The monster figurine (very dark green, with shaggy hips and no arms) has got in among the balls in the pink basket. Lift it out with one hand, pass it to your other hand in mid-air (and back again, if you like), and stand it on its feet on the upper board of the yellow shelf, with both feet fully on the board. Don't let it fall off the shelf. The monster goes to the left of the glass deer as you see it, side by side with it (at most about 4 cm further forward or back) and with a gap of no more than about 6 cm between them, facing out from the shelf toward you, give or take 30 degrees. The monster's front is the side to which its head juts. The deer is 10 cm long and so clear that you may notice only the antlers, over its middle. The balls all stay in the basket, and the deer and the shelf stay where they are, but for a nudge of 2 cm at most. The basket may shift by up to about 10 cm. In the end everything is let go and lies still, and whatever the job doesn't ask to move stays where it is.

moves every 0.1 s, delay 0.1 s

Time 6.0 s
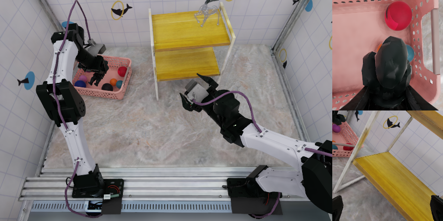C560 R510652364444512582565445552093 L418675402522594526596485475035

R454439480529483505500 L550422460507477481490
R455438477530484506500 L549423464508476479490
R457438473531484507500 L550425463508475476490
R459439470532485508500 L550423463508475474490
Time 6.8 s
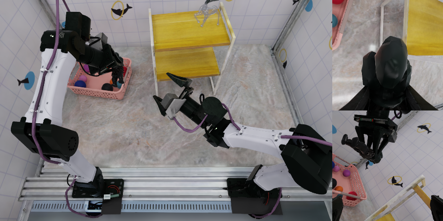C560 R486635350423480560552425542093 L449637375542581541584448517035

R486464477519493508500 L528439478504480472490
R487465479517494508500 L523446482504484476490
R491470484514496507500 L514457491506489483490
R495472489511497506500 L508466497508494489490
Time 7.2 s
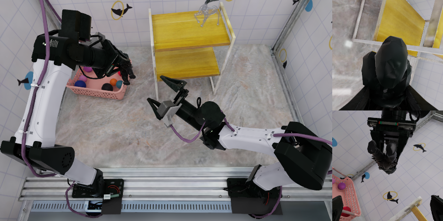C560 R481631345420471552551422535093 L458626367551572547565432534035

R498475493508498506500 L503471502510497493490
R499478495506498505500 L502472502511498495490
R499479495506498505500 L502472502512499495490
R498480496505498505500 L501472502512500496490
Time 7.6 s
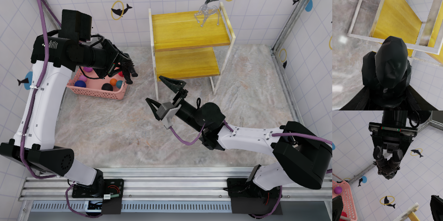C560 R481629344420468550552421533093 L459625366552571547560430539035

R499483496504499504500 L501475502512501497490
R499490498502499502500 L501481502509501498490
R499497498 L501488504506500499490
L500495504
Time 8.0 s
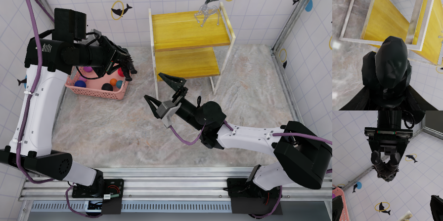C560 R481625343421463548555422530093 L459619366554566553558426533035

L500498503
hold
hold
hold
